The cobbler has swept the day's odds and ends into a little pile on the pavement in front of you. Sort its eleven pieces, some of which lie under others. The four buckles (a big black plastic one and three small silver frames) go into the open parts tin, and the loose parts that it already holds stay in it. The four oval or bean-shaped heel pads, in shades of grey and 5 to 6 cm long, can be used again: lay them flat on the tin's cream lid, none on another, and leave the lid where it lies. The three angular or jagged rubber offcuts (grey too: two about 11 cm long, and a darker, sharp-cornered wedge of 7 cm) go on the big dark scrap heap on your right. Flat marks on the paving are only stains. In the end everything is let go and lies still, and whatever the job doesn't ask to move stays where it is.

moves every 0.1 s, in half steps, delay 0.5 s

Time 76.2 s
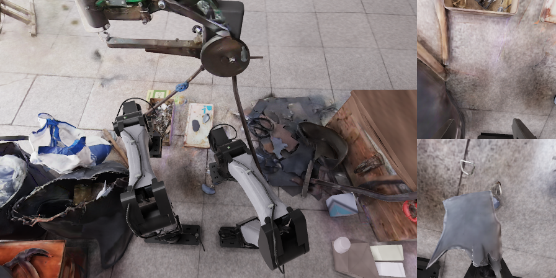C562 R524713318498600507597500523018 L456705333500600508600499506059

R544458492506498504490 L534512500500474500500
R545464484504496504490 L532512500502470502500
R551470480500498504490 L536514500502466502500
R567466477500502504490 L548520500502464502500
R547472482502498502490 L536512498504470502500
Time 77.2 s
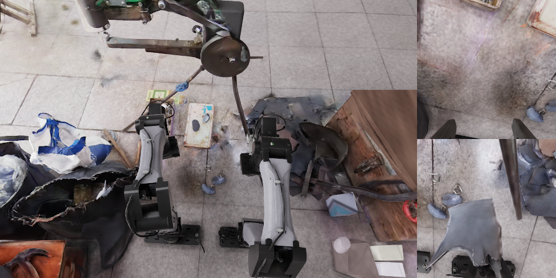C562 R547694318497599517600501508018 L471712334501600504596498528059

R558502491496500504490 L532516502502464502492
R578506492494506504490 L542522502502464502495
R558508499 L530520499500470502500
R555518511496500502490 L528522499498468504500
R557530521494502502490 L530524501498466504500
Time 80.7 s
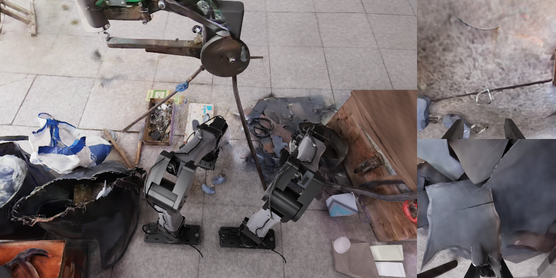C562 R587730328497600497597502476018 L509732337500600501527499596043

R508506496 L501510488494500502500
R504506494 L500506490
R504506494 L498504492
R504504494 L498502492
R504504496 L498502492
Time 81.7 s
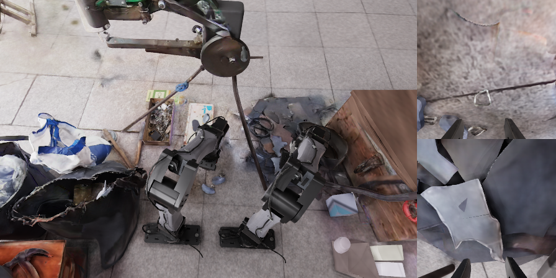C562 R588731328499600499597501475036 L510734337500600500526500597043

L498500496
L498500496
hold
hold
hold
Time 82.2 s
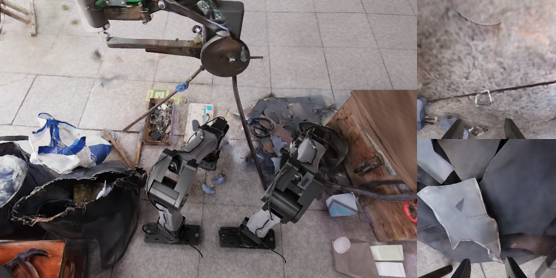C562 R588731328500600499597500475036 L510734336500600500526500597043

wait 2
R500490500 L498510500500494500500
R500478500 L494520502500488500500
R494454498502498500500 L496532502502488500500
R490430496 L501538512504490498500
R474414493506496500508 L505530520508494498500
R457410488510494502508 L509522528512494495500
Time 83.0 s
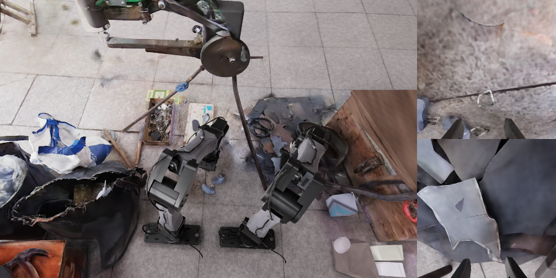C562 R588731328500600499597500475036 L510734336500600499526501597043

R447422482508492504505 L509514528512496495500
R439426483510490506513 L507508526512496495500
R433430485512488507513 L507508526510496496500
R431432487514486507507 L507508526510496496500
R429426489516486509500 L507508526510498496500
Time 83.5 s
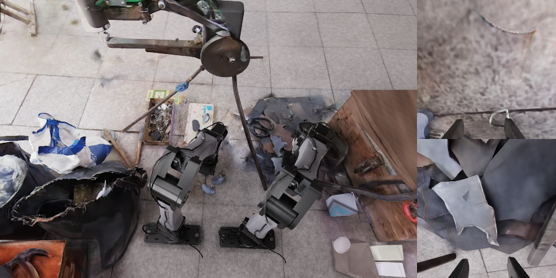C562 R588722327503600503597498476042 L508740333497600494522506597043

R430424491514486509500 L507508524510498496500
R446442497511490512500 L507508524510498496500
R454454500509492512500 L509508522510498496500
R458466498507494512500 L509508520508498496500
R464476502504494510500 L507508520508498496500
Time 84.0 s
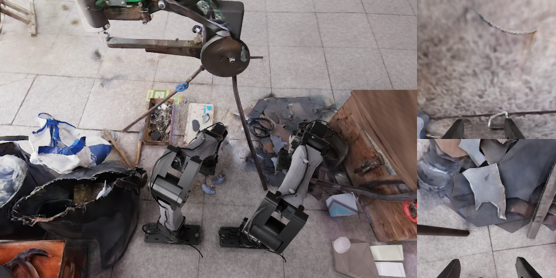C562 R580707323507599512598496481057 L508741333498600495522505597043

R472478505504496508500 L507508520508498496500
R478484509504498508500 L507508520508498496500
R482486511504500508500 L507508520508498496500
R482486511504500508500 L509508520508498496460
R484486511504500508500 L509508520508498496460
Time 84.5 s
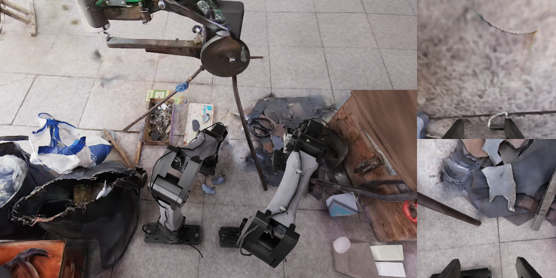C562 R573699321505598517599497486057 L508741333498600495522505597042

R486490509504500508500 L502508510504500498480
R490496506502502506500 L498508498
R494500502 L498506498
L498506498
L498506498
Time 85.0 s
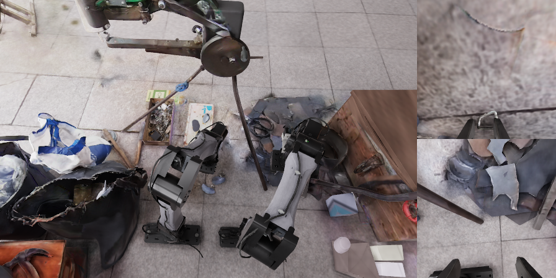C562 R572697321505598518599498487057 L509741335499600499521501598011

L498506498
L498506498
L498506498
L498498498
L498490498
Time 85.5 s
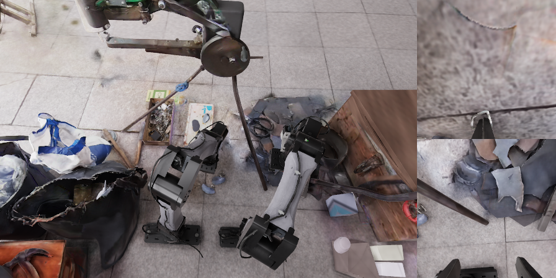C562 R570696322502598520599501487057 L510741336500600500521500598000

L498472498
L498456498
L498442498
L498432498
L500430502
L498430502
L498432502
L498438502
L498438502
L498438502
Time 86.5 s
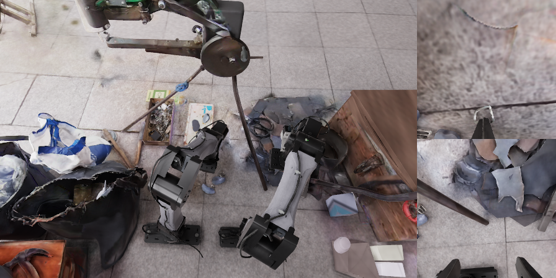C562 R570696322502598519599501487057 L509739336499600498521502598000

L500436504
L500438504506500498500
L498444504506500498500
L498450502506500498500
L498452502506500498500
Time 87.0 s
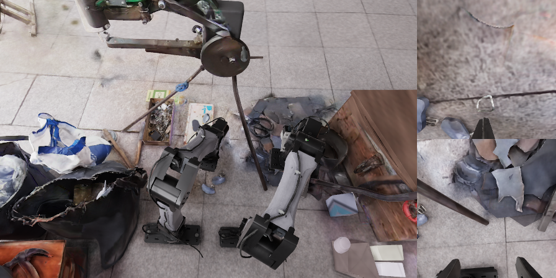C562 R570696322502598519599501487057 L509735335498600497521503598000

L500452504506500498500
L500452504508500498500
L498460504506500498500
L496478498
L496494496
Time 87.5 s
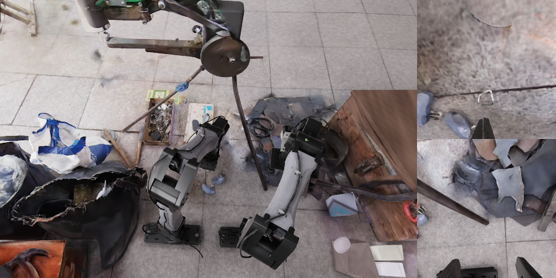C562 R570696322502598519599501487057 L509733335498600496521504598000

L496502498
hold
L500502504
L500502504
L500502504
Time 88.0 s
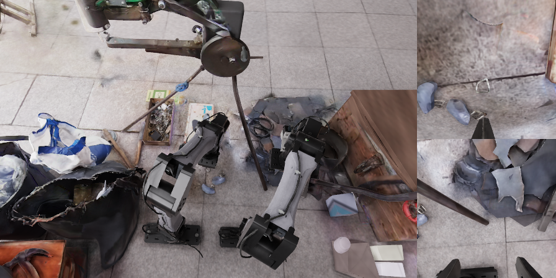C562 R570696322502598519599501487057 L510727336500600499521501598000

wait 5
L500518502502500500533
L500532500500500500533
L500552500500500500530
L498566494498500502509
L498570494498500502505
L500556498
L502546500
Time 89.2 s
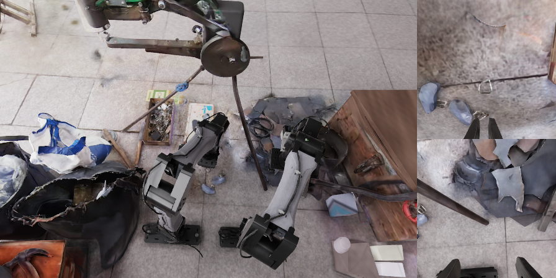C562 R570696322502598519599501487057 L509727336500600499521501598022

L502542500
L500542496
L498542494
L498534492
L498534492
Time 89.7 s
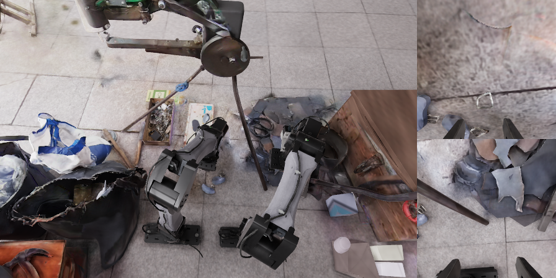C562 R570696322502598519599501487057 L509735336500600500521500598040

L496536490
L495536488
L495534488
L498528490
L498524490
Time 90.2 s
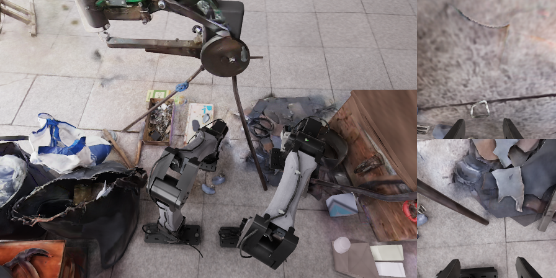C562 R570696322502598519599501487057 L510738337500600501521499598040

L495524488
L495522486
L495522486
L496518490
L500510496
